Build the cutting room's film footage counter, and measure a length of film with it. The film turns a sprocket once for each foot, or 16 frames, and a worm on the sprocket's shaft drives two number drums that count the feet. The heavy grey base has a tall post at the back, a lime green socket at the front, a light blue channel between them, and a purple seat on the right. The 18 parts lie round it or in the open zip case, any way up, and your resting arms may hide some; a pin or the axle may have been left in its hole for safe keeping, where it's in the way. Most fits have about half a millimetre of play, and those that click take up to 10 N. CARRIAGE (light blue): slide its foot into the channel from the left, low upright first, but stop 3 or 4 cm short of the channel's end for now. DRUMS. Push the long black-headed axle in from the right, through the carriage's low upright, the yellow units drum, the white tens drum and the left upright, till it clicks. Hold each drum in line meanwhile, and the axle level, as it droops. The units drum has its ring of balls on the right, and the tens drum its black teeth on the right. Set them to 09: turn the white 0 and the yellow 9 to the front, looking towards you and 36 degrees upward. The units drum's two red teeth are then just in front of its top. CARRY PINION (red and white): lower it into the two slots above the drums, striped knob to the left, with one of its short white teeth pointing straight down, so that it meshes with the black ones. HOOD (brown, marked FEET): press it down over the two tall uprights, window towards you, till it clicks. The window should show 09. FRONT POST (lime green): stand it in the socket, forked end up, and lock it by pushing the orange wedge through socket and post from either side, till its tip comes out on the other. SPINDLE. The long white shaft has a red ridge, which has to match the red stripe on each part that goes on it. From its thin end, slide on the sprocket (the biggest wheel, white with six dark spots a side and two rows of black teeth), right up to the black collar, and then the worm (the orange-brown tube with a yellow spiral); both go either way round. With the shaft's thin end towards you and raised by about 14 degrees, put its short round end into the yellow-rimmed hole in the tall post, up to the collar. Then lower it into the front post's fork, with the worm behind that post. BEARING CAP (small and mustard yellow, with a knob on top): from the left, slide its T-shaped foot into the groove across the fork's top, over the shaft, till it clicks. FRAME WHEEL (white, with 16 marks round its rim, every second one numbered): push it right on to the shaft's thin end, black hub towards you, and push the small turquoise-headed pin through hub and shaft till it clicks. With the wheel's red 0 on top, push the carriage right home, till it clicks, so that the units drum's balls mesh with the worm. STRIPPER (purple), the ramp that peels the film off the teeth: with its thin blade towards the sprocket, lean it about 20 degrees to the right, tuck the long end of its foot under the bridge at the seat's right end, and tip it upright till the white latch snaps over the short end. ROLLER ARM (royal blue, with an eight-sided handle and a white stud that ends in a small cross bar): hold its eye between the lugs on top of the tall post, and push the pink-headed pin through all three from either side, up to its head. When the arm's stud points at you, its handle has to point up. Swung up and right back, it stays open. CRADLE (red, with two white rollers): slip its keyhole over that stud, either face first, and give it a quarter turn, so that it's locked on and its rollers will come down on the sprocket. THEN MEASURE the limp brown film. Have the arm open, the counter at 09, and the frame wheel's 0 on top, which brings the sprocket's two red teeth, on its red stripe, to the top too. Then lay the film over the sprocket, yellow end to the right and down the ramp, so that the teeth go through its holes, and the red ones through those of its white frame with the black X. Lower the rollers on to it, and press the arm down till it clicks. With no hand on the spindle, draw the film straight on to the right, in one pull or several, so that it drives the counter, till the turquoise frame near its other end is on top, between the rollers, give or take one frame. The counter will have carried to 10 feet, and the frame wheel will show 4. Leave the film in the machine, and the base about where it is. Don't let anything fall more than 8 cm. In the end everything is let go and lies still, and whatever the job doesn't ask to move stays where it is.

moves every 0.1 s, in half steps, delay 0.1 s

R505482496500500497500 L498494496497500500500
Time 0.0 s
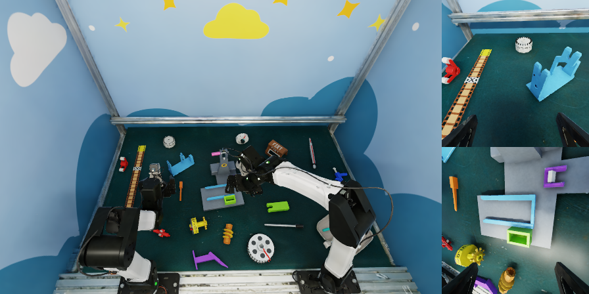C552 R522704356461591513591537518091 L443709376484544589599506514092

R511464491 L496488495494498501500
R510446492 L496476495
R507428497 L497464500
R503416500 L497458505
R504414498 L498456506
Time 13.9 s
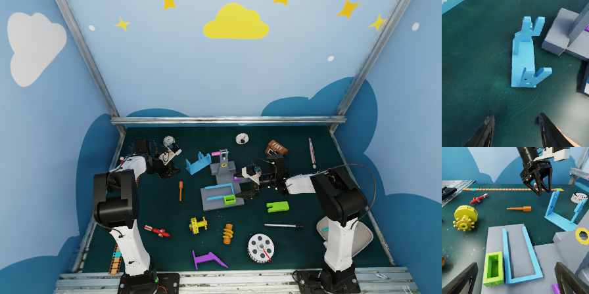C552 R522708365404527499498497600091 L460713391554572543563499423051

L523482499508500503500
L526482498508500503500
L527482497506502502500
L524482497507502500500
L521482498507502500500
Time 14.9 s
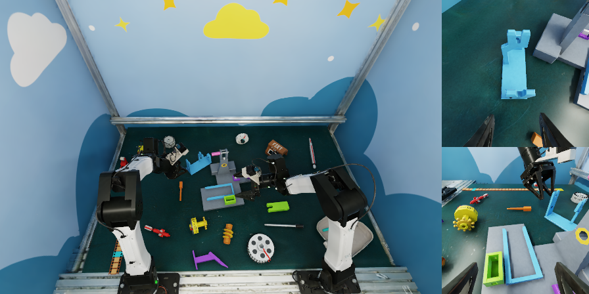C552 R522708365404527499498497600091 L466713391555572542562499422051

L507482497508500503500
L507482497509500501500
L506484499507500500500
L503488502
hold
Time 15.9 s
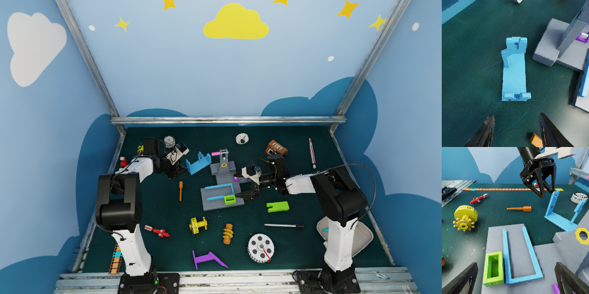C552 R522708365404527499498497600091 L467711391554571545562502422051

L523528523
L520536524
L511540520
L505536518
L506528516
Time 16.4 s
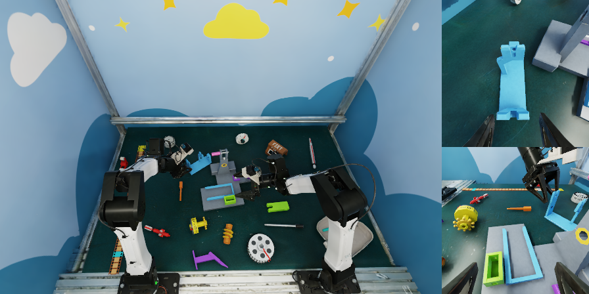C552 R522708365404527499498497600091 L471714394554571546562503421051

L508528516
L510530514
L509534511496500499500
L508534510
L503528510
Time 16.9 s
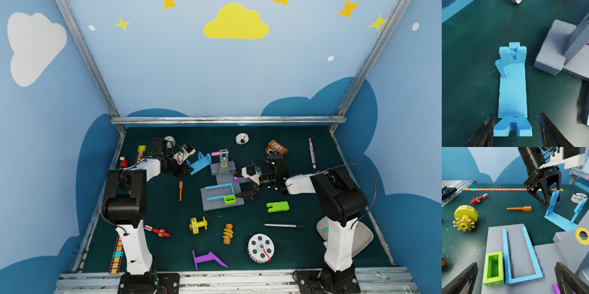C552 R522708365404527499498497600091 L473716395554570546562504421051

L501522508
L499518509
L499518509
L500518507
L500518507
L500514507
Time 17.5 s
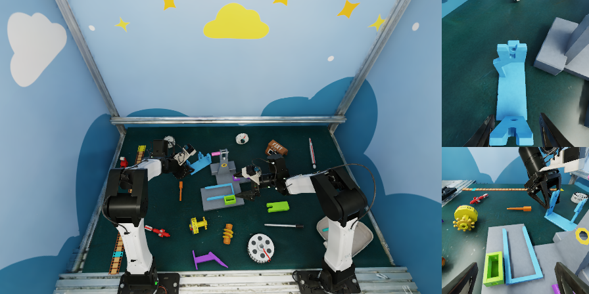C552 R522708365404527499498497600091 L473718395554571545562502421051

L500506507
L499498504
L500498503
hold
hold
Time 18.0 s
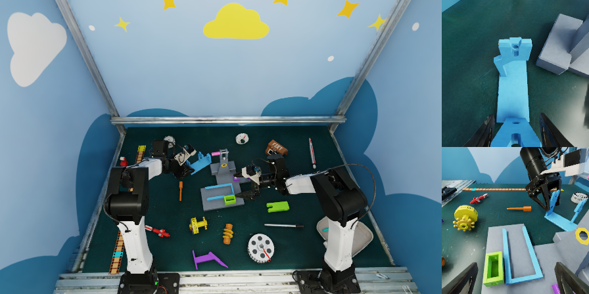C552 R522708365404527499498497600091 L473719396554571545562502422051

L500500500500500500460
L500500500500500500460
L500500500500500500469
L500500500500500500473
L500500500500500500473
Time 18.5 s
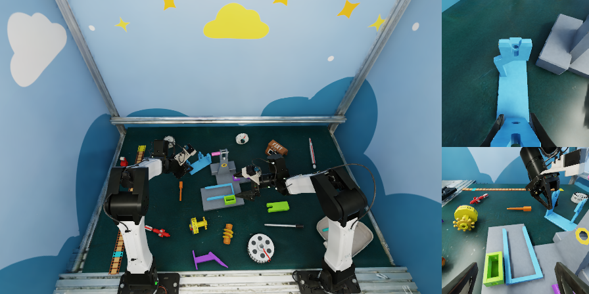C552 R522708365404527499498497600091 L473719396554571545562502422029

L500500500500500500473
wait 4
L500484493496502499490
L501468488493502500490
L500452486494504501490
L498440486497506500490
L498430482501510498490
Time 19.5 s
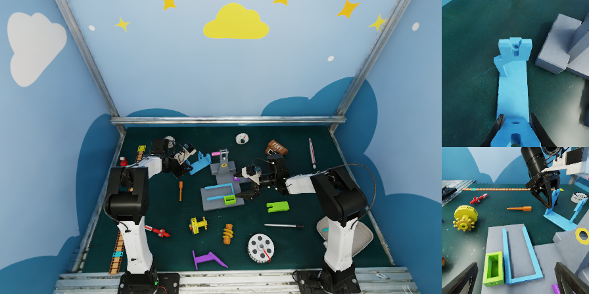C552 R522708365404527499498497600090 L473718395554574541562499422029

L498420479506514499490
L498410474510518497490
L498402472512522496490
L492400463516524494490
L492402453516526492490
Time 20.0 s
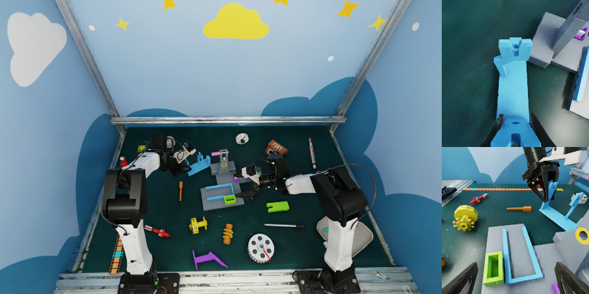C552 R522708365404527499498497600090 L471711390553577536557499418029

L494412442514528490490
L496422436512528489490
L496436426510532490490
L495446416508534489490
L491458401510538490490
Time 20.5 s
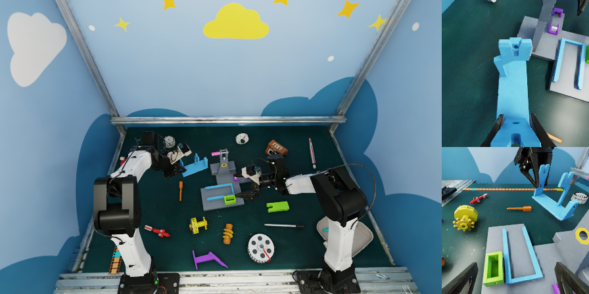C552 R522708365404527499498497600090 L467703382557576531545502411029

L488464391510542490490
L493464409510536490490
L493478417511532488490
L491494415512530486490
L492498421509526487490
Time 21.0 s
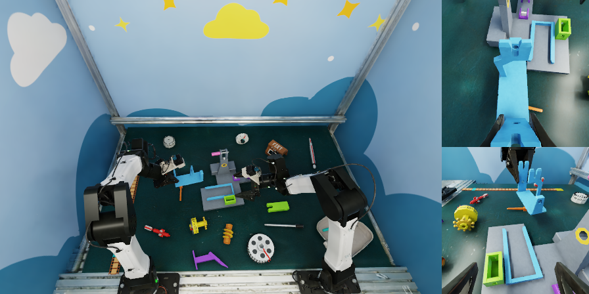C552 R522708365404527499498497600090 L462704368560577522528506404029

L498508437506520485490
L508508457506516485490
L515512464504514483490
L514506473503510482490
L515506482503506482490
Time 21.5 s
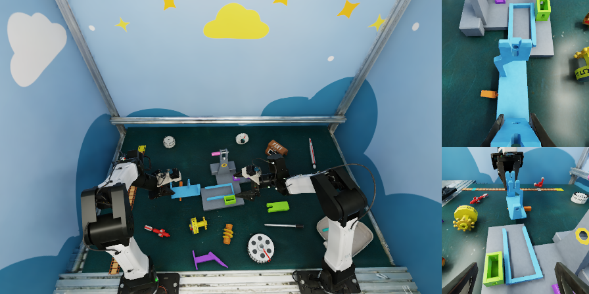C552 R522708365404527499498497600090 L460710360560578517519506402029

L518508485501504481490
L520508485501502481490
L519500487499502480490
L520498485498502482490
L522498483498502482490
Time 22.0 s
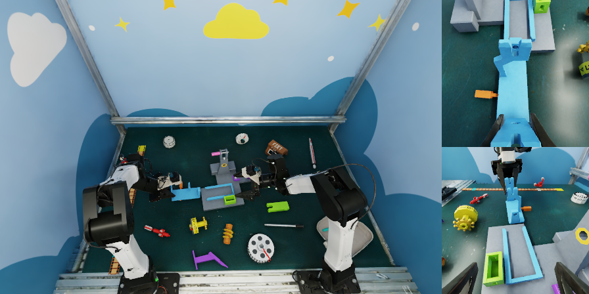C552 R522708365404527499498497600090 L459714360561578516519506402029

L521500481497502480490
L523502477495502479490
L522498479495502479490
L522492479497502480490
L519490479497502483490
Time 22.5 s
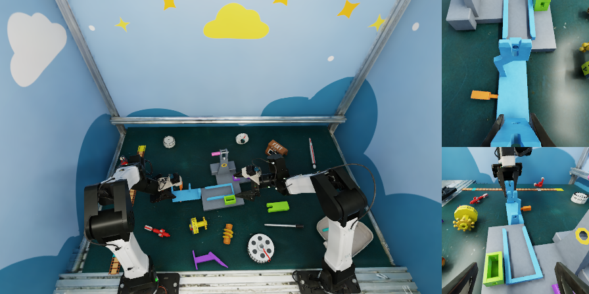C552 R522708365404527499498497600090 L460716360562577516518505402029

L519490479497502483490
L519490479497500483490
L519490479495500482490
L515490482496500485490
L512488486496500488490
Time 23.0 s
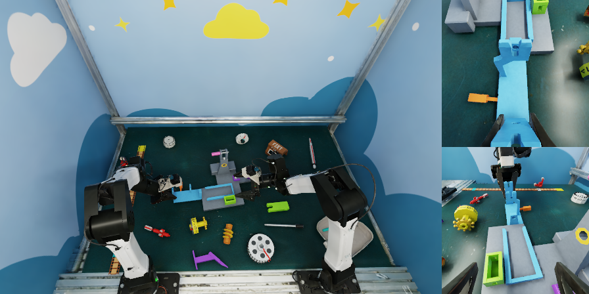C552 R522708365404527499498497600090 L461716359564575516519505402029

L511488488497502490490
L511488491496502492490
L512488494497502493490
L508490499
L506490502
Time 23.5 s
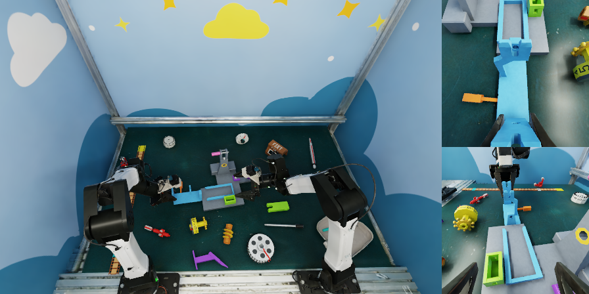C552 R522708365404527499498497600090 L461716357565574514519502402029

L506490502
L508490503
L507490505
L507492505
L507492505
L507492505
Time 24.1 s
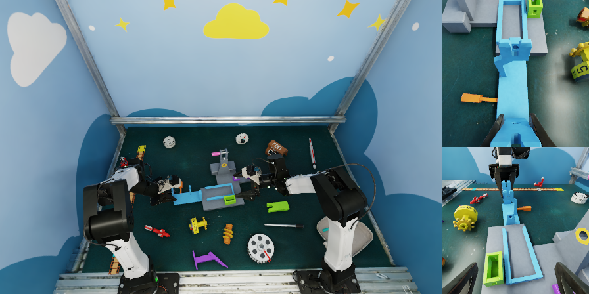C552 R522708365404527499498497600090 L461716356566574513519501402029

L505492506
L504492505
L504494505
L504496505
L504496505
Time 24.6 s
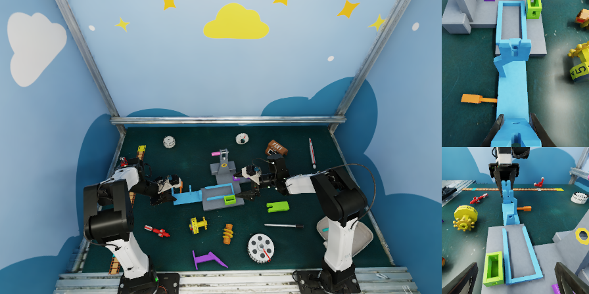C552 R522708365404527499498497600090 L461716356566574513519501402028

L504496505
L504496505
L504496505
L504496505
L504496505
L504496505
L504496505
L504496505
L507496505503500495490
L510496507505500493490
L513496506506500492490
L514496508506500492490
L517498507505500489490
L521498508505500489490
L524500507505500489490
L530500506504500488490
L528500505504500488490
L528500505504500488490
L527500507504500488490
L527500507504500488490
L527500507504502488490
L527500507504502488490
L527500507504500488490
L527500507504500488490
L527500507504502488490
L527500507504502488490
L527500507504500488490
L527500507504500488490
L527500507504502488490
L530500509505500489490
L532498513506500487490
L535498513506500487490
L537498514506502487490
L537500514508502486490
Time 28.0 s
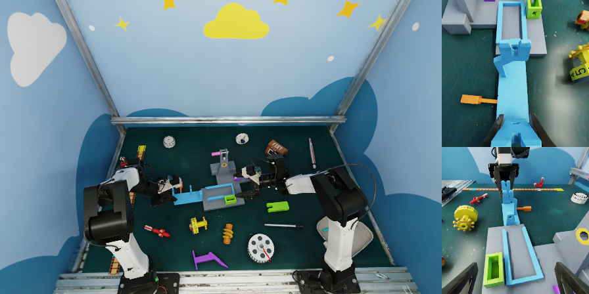C552 R522708365404527499498497600090 L462716356566574514520500402028

L537500514508502486490
L538500515510504485490
L540500516510504485490
L541500514509504484490
L543500516509504484490
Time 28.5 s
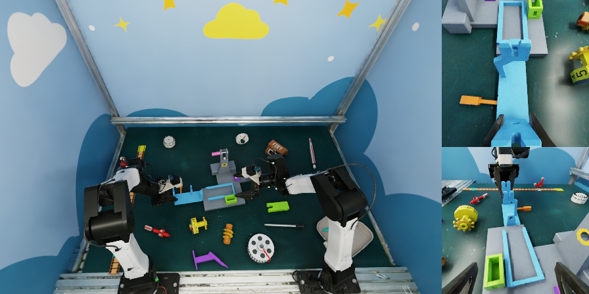C552 R522708365404527499498497600090 L462716356566574514521500402028

L544502514510504482490
L544502514510506482490
L542500513510506482490
L541500512510506482490
L541500512510506482490
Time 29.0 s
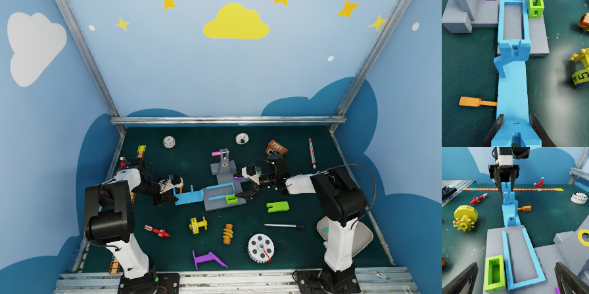C552 R522708365404527499498497600090 L463716357566574514522500402028

L541498512510508482490
L541498512509508484490
L541498512509508484490
L541498512509508484490
L541498512509508484490
L541498512509508484490
L541498512509508484490
L541498512509508484490
L541498512509508484490
L541498512509508484490
L500500500500500500490
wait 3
L506496502504502498490
L508494503506502495490
L510492502507502493490
L513488502510502492490
L513488502511500491490
L516486499510500490490
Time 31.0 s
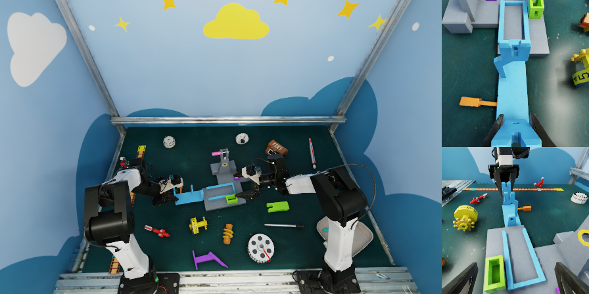C552 R522708365404527499498497600090 L463716357566574515522501402028

L519490501508500489490
L520494502505500489490
L522496503504500488490
L524496504504500488490
L528498502504502488490
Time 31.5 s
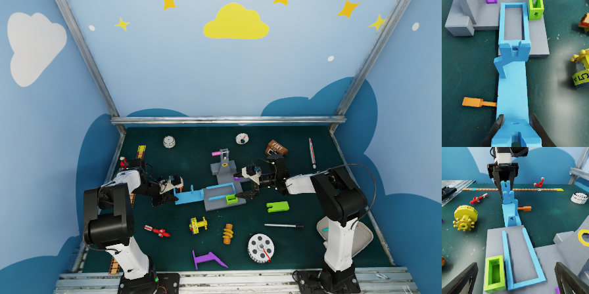C552 R522708365404527499498497600090 L463715356566573517522503402028

L530498502502502487490
L529500504502502487490
L529500504502502487490
L529500504504502488490
L529500504502502487490
L529500504502502487490
L529500504504502488490
L529500504504502488490
L529500504502502487490
L529500504502502487490
L529500504504502488490
L529500504504502488490
L529500504502502487490
L529500504504502488490
L529500504502502487490
L532498503503502485490
L535496505503502482490
L537496507503502482490
L539498508503502482490
L543498506504502481490
L543498506504504481490
L540498506505504482490
L539498508505504482490
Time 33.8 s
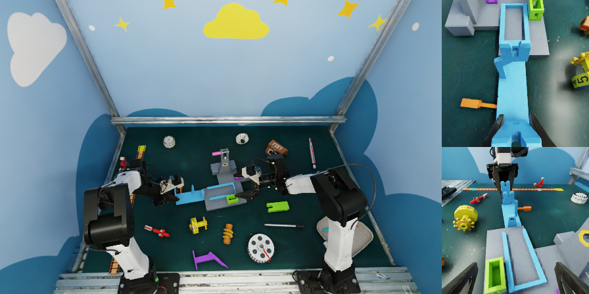C552 R522708365404527499498497600090 L464715356566573517523502403029

L541498507507504480490
L543500508507504480490
L545498509507504480490
L545498509508506481490
L545498509508506481490
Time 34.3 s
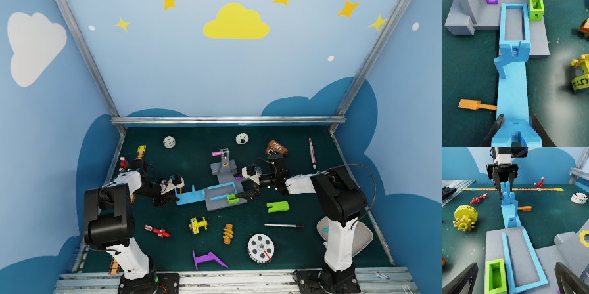C552 R522708365404527499498497600090 L465716356567572517525500403029

L545498509508508481490
L544498511510508482490
L542498510510508482490
L542498510510508482490
L539498510510508482490
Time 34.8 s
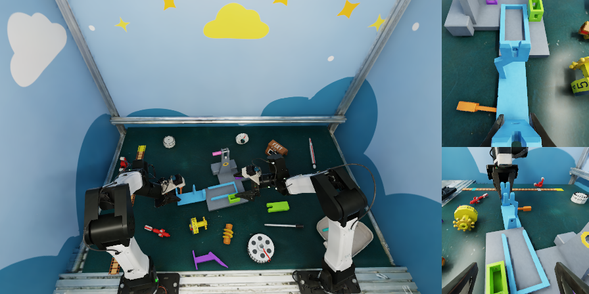C552 R522708365404527499498497600090 L465716356567572517525499403028

L539498510512508484490
L539498510512508484490
L539498510512508484490
L539498510512508484490
L537498509512508484490
L537498509512508484490
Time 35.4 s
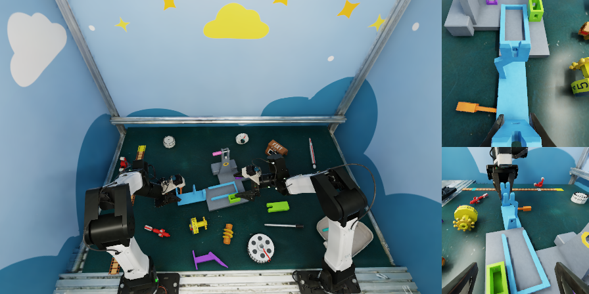C552 R522708365404527499498497600090 L466716356568572517525499403028

L537496509512508484490
L537496509510508485490
L537496509510508485490
L531494505509504487490
L523492499508500489490
L523492499508502489490
L520488497510500490490
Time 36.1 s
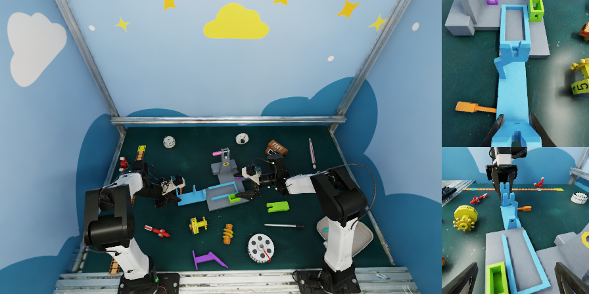C552 R522708365404527499498497600090 L466716356567572519527500404028

L516484494510498490490
L520484497510500490490
L523488499505502489490
L523496502502502490490
L526498501501502488490
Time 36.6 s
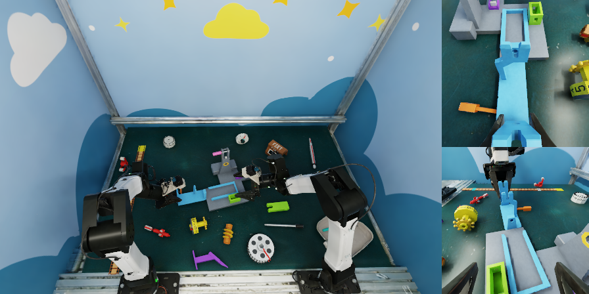C552 R522708365404527499498497600090 L466714355567571521527503404028

L529500501501502488490
L529500501501502488490
L529500501504502488490
L529500501504504488490
L528500502504504488490
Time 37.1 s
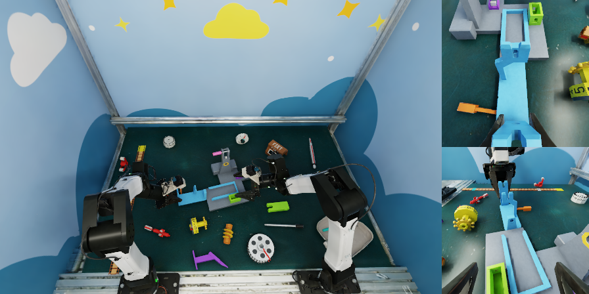C552 R522708365404527499498497600090 L467714355567571521528502404029

L526500501502504490490
L526502501502504490490
L526502501502504490490
L526502501502504490490
L526502501502504490490
L526502501502504490490
L526502501502504490490
L526502501502504490490
L526502501502504490490
L526502501502504490490
L528500502504504488490
L530500502505504486490
L530500502505502486490
L532500500504502483490
L533498501504504483490
L532498503504504483490
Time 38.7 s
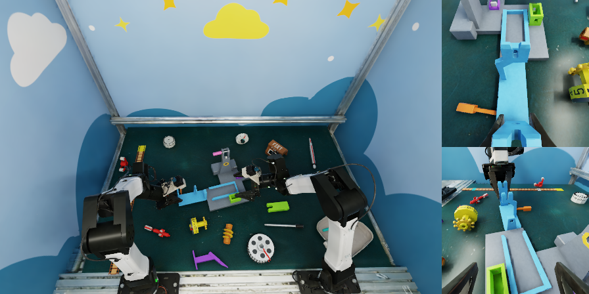C552 R522708365404527499498497600090 L467714355568570522529502404028

L532498503506504485490
L533498501507504483490
L534498504507504483490
L533498506506504485490
L533498506506506485490
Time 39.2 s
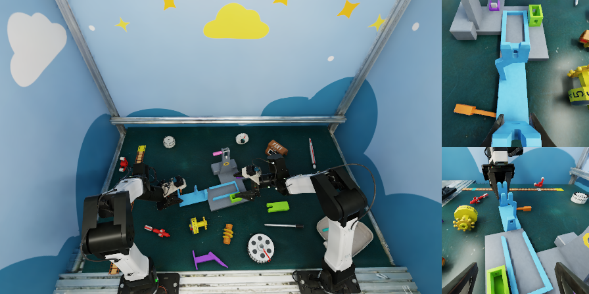C552 R522708365404527499498497600090 L468715354569569522530501405028

L534498504508506486490
L535498505508506486490
L537496507509508484490
L536498508510508485490
L533498509510508485490
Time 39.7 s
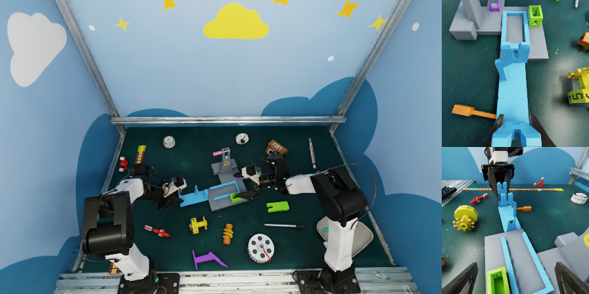C552 R522708365404527499498497600090 L468715354569569523531500405028

L536498508510508485490
L537498509510508485490
L539498510512508484490
L539498510512510484490
L539498510513510485490
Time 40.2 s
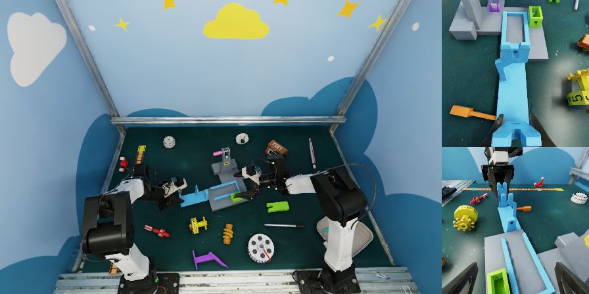C552 R522708365404527499498497600090 L469715354570568523532499405028

L539498510512510486490
L539498510512510486490
L539498510512512486490
L536498511514512488490
L535498510514512488490
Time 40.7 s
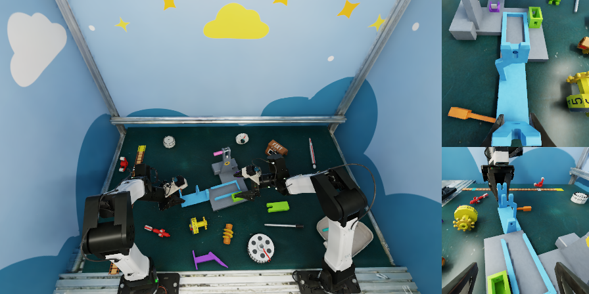C552 R522708365404527499498497600090 L470715354570568523533498406029

L535498510514512488490
L535498510514512488490
L535498510514512488490
L535498510514512488490
L535498510514512488490
L535498510514512488490
L535498510514512488490
L535498510514512488490
L535498510514512488490
L528496505512506489490
L523494499511502491490
L523494499511504491490
L520488497511502491490
L515486493510500492490
L519486494509500491490
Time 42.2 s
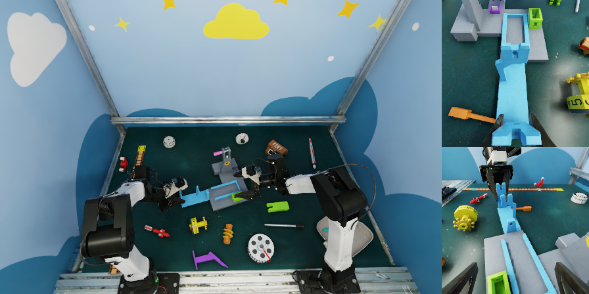C552 R522708365404527499498497600090 L470714353570567526534501406029

L522490496507502490490
L523498502504502491490
L501516506
L479532509498490513490
L473540510497488518490
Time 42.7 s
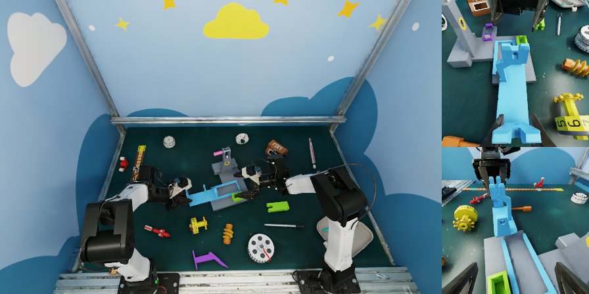C552 R522708365404527499498497600090 L478708352580556523527501404028

L470542508496488519490
L468544507496486519490
L465544507495486521490
L465544507497486522490
L464542509497486522490
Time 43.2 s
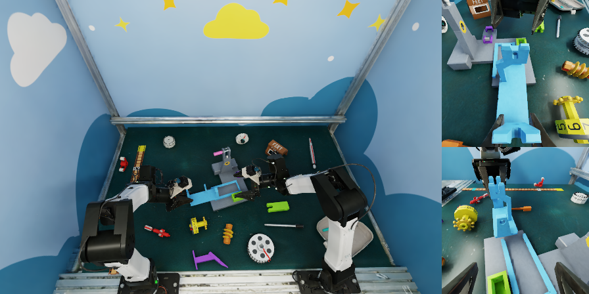C552 R522708365404527499498497600090 L479708352580555523527501404028

L464542509497486522490
L467540509497488522490
L469536510497490522490
L470534511498490520490
L474530509497492518490
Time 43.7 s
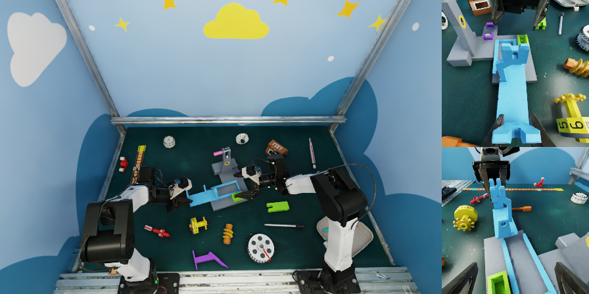C552 R522708365404527499498497600090 L478710352578557525529502404028

L481524506497494515490
L487518501498496510490
L493510500498498506490
L496506499
L497504500
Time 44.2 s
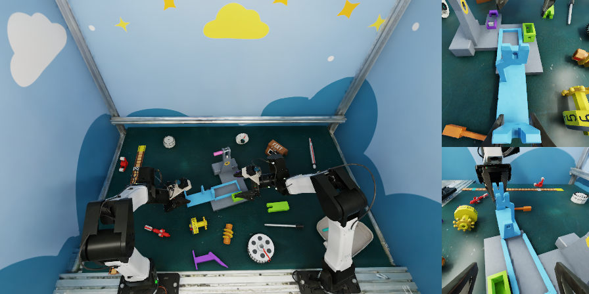C552 R522708365404527499498497600090 L476713353575561526531502405028

L497504500
L497504500
L497504500
L497504500
L497504500
L498504499
L498504499
L498504499
L497506500
L494506501499498502490
L495508504
L495508504500498500490
L497508505
L497508505503498500490
L497508508
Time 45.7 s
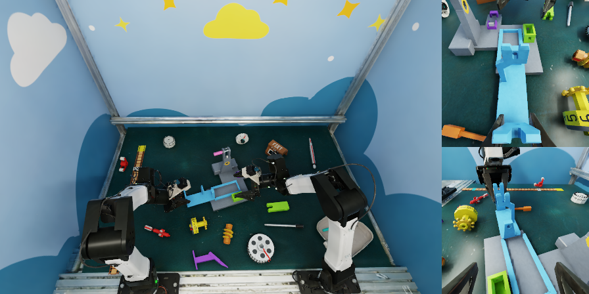C552 R522708365404527499498497600090 L475713353576560526532501405028

L498508506
L500508507
L509498504
L510498502
L513498499501502496490
